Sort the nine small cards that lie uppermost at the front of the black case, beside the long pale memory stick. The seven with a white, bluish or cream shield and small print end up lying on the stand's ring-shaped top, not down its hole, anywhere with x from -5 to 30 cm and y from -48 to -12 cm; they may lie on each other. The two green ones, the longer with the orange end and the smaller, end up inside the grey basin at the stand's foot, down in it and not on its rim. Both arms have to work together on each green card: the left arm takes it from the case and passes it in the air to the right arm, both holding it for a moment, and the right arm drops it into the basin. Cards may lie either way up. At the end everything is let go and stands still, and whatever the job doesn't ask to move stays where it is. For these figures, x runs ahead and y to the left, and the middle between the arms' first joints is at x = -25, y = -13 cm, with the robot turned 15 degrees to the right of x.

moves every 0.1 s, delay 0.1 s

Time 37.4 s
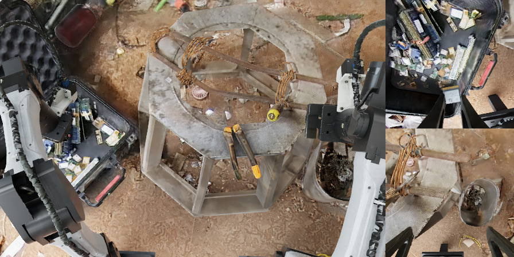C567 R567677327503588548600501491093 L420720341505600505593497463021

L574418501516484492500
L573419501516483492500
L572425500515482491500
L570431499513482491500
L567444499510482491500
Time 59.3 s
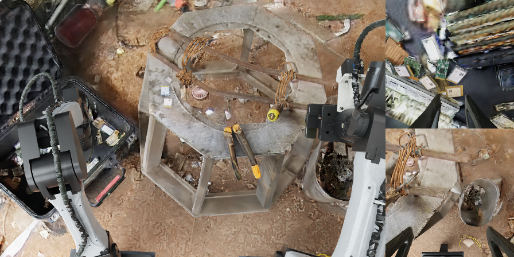C567 R567677327503588548600501491093 L419769342484598487517516597032

L500504502
L500503503
L501502502
L502502501
L502502500
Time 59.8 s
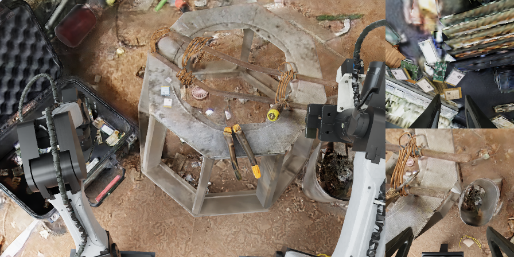C567 R567677327503588548600501491093 L419769343484598489518514597032

hold
hold
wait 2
L500501499
L500503498
L500505498
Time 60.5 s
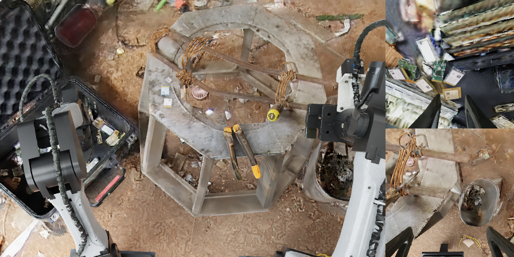C567 R567677327503588548600501491093 L419770343485598489519514597032

L499507499
L499506501
L498505501
L498503501
L498503501
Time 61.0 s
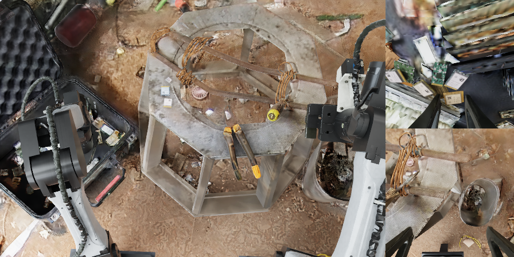C567 R567677327503588548600501491093 L419772342485598488519515597032

L498502501500499500495
L498502501500499501495
L498502502501500501490
L499502503501500501490
L499502504501500500490
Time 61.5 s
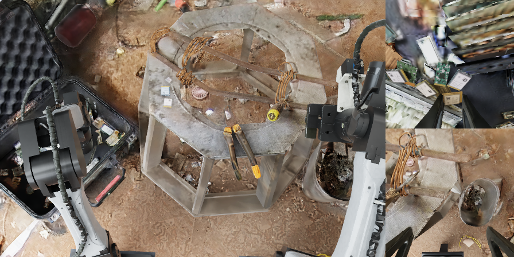C567 R567677327503588548600501491093 L419772341485598487519516597024

L499502503501500500491
L499502504502500500495
L499502504502500500495
L499502503501500500495
L499502502501500500505
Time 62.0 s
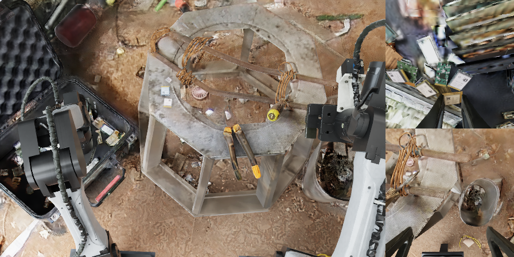C567 R567677327503588548600501491093 L419772341485598487519516597023

L499502502
L499502502
L499502502
L499502502
L499502502
L499502502
L500496503
L501490504
L502484504
L503478507
L506480511505500500500
L508483515508500499500
L510485516510501498500
L511487518512501498500
L508490513509500499500
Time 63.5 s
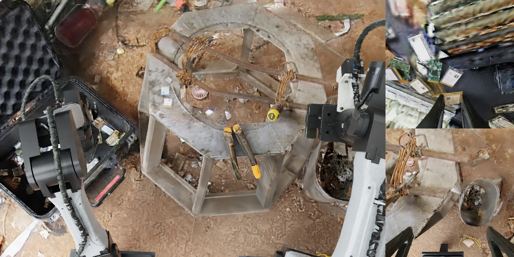C567 R567677327503588548600501491093 L420771344486599491519512597023

L505493511507500499500
L502495509505500500500
L501499506504500500500
L501501503
L501503502
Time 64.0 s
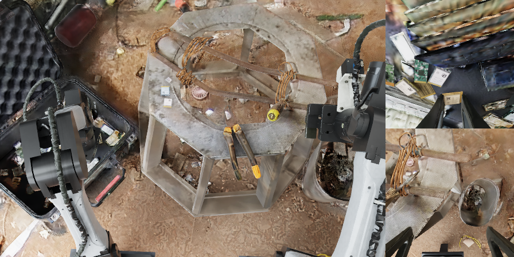C567 R567677327503588548600501491093 L421772346486599497520506598023

L501503501
L502503500
L502504499500500500514
L502504499500500499508
L502503498
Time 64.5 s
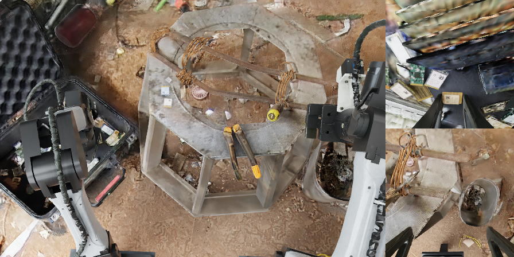C567 R567677327503588548600501491093 L421773347486599498520505598030

L503503499
L503503498499500499490
L503503497499500499495
L502502497499500499490
L502502496499500499490
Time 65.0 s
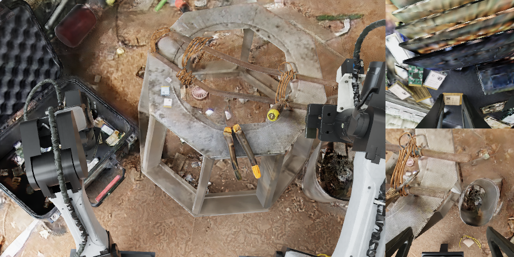C567 R567677327503588548600501491093 L421773347486599499520504598024

L502502496498500499495
L502502496498500499491
L502502496498500499495
L502502497499500499495
L502502497499500499495
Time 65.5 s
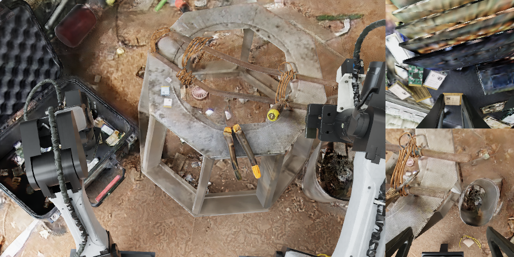C567 R567677327503588548600501491093 L421773347486599499520504598023

L502502498499500499505
L502502497
L502502497
L502502497
L502502497
L502502497
L502502497
L503492497499500499507
L505482497
L505459498
L505437498
L506410501502503500500
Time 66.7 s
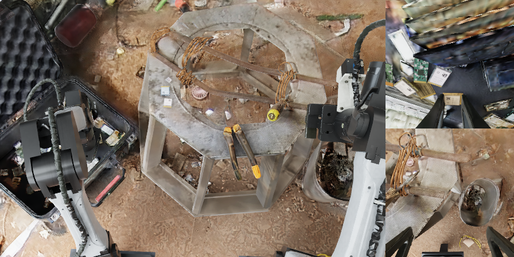C567 R567677327503588548600501491093 L421771346487599496520506598023

L509394502504506501500
L522393492504516501500
L533399482503524501500
L543408474503534501500
L547412473505540502500
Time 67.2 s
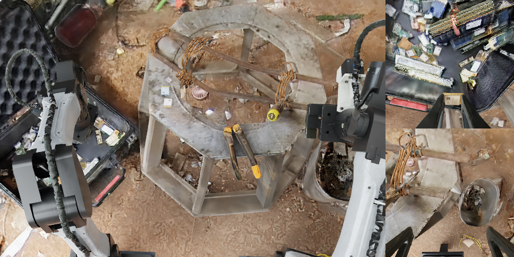C567 R567677327503588548600501491093 L427735349485599509535497594023

L549414474507544502500
L550414475509545502500
L550414475510546502500
L549415474510546503500
L552422474509546503500
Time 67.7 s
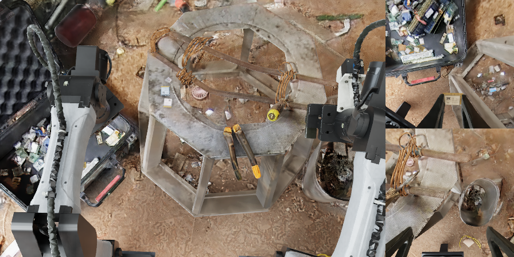C567 R567677327503588548600501491093 L448704345493596527579489561023

L555428474508546502500
L559444475506544502500
L562457478504542501500
L559477483500536502500
L554488487498530501500
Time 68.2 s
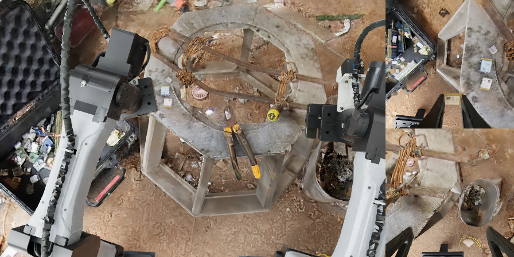C567 R567677327503588548600501491093 L473681341509592538599487507023

L537501489495521502500
L523509490493514503500
L509510490493508504500
L503508492495504503500
L501499492498503501500
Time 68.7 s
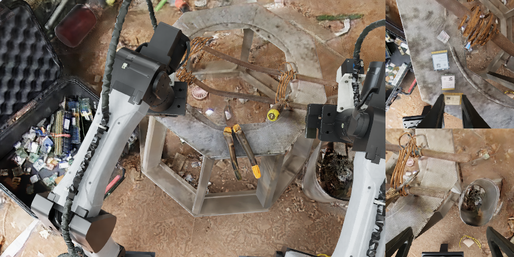C567 R567677327503588548600501491093 L486686341512596525599492486023

L500494492
L500493492
L501493492
L501493493
L501493493
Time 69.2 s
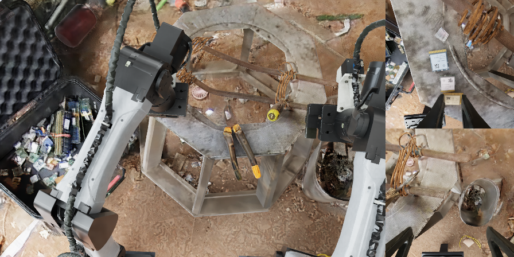C567 R567677327503588548600501491093 L486687341511597523599492485023

L500493494
L500492495
L499492497
L499492498
L499493499
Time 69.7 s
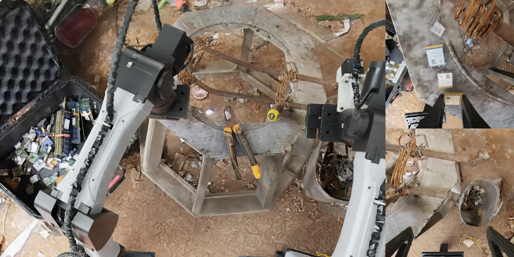C567 R567677327503588548600501491093 L486687339511597521598493484023

L499494499
L500497500
hold
hold
hold
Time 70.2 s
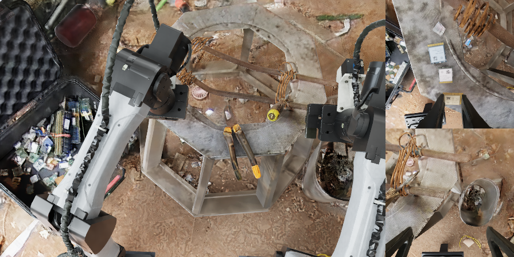C567 R567677327503588548600501491093 L486685339512596524598492483023

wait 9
L500501501500500500514
L500501501500500500510
L500501501500500500505
hold
hold
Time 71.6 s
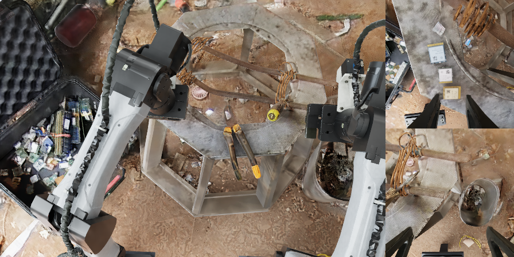C567 R567677327503588548600501491093 L486685339512596524598492483034

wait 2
L499491501504499498495
L497481501507499496495
L486476501509496496494
L474472500511493496500
L453481500509486500500
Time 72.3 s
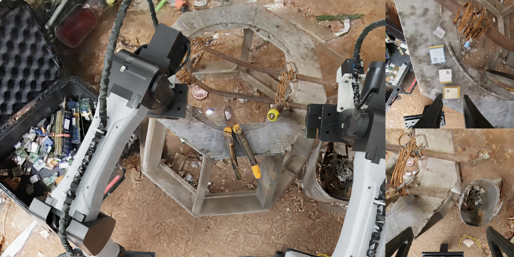C567 R567677327503588548600501491093 L485683339514595527598490484027

L437494500506481504500
L427521504499476508500
L424539510495472510500
L430555515491471511500
L438562519490471510500
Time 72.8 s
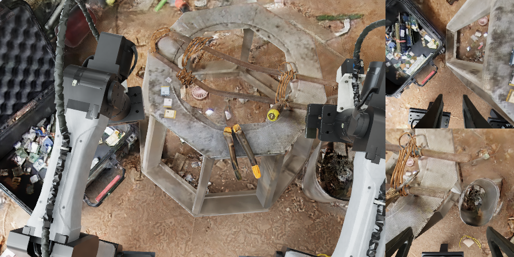C567 R567677327503588548600501491093 L460688338501596528599496512026

L444566521490471510500
L445571523489470510500
L444573523488470510500
L443572522488469511500
L445571518489471510500
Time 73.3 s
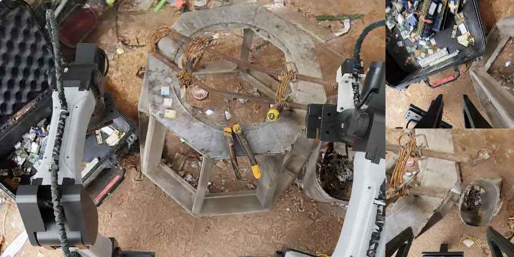C567 R567677327503588548600501491093 L438717344485599504588511547026

L448572514490474510500
L454571506492479509500
L459570501494484508500
L468563496497489507500
L473557495499493506500
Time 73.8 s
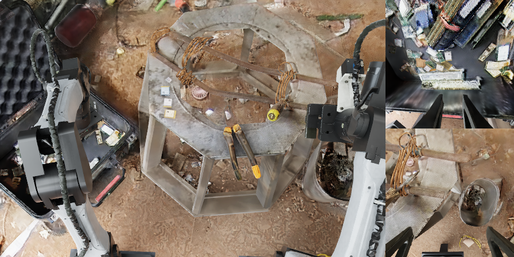C567 R567677327503588548600501491093 L421747347480597486570525567026

L480541497500496505500
L484529499501498504500
L488516499500499504500
L491508496499500503500
L493505494497500503500
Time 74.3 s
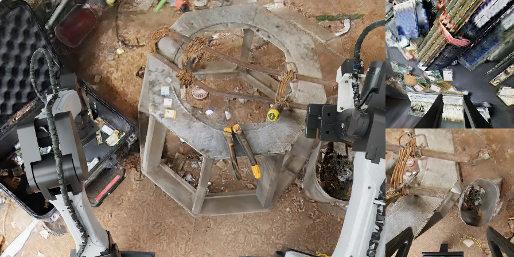C567 R567677327503588548600501491093 L417760347478597487567524570026

L494505491496500503500
L494504489495499503500
L494504488495499503500
L495504489495499502500
L496503491496499501500
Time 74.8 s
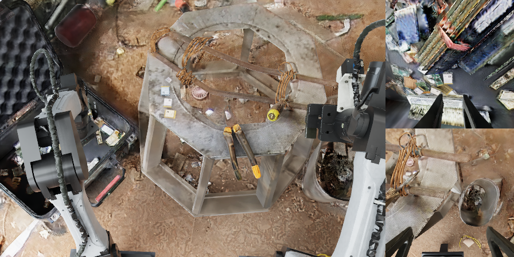C567 R567677327503588548600501491093 L416761347477596487567525570026

L498501494497500500500
L500500496
L501499497
hold
hold
